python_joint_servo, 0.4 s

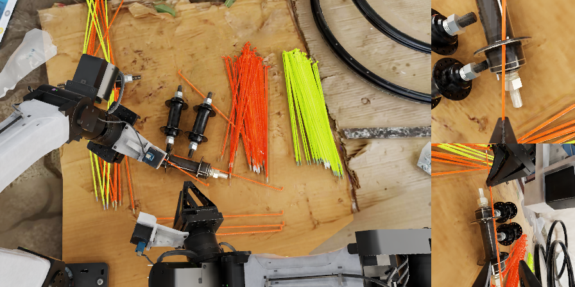R joints 90 126 76 -1 68 -17, 154 104 80, 92 24 -30, 37 -32 87, 30. L joints -21 92 53 -40 18 103, 267 207 47, 7 -35 -94, -80 54 -26, 2. Camera 4 54 802, 32 -1 -95, -3 -100 0
right.servo_j([1.572, 2.202, 1.322, -0.021, 1.187, -0.299])
right.gripper.move(0.030)
left.servo_j([-0.361, 1.600, 0.932, -0.703, 0.307, 1.804])
left.gripper.move(0.002)

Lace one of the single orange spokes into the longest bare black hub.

right.servo_j([1.573, 2.202, 1.324, -0.024, 1.188, -0.299])
left.servo_j([-0.385, 1.583, 0.950, -0.716, 0.221, 1.825])
left.gripper.move(0.000)
